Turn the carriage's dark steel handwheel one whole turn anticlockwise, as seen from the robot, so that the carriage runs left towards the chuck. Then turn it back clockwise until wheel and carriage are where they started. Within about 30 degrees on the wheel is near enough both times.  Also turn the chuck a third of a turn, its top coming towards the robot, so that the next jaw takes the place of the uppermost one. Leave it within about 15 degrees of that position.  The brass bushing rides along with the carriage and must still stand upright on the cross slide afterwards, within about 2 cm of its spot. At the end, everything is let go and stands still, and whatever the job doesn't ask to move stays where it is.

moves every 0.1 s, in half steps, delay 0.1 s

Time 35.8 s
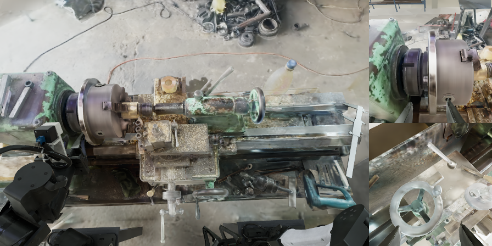C567 R520691244453555569421438496062 L428635302497537593600501503035

hold
hold
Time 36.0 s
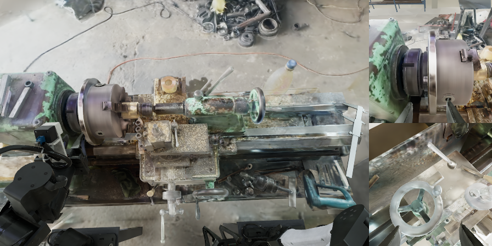C567 R520691244453555569421438496062 L428635302497537593600501503035

hold
hold
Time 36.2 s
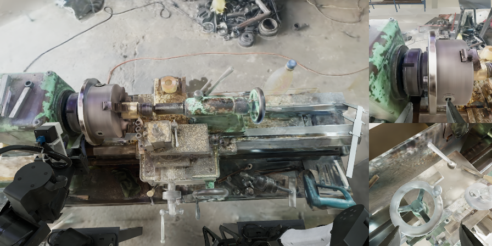C567 R520691244453555569421438496062 L428635302497537593600501503035

done
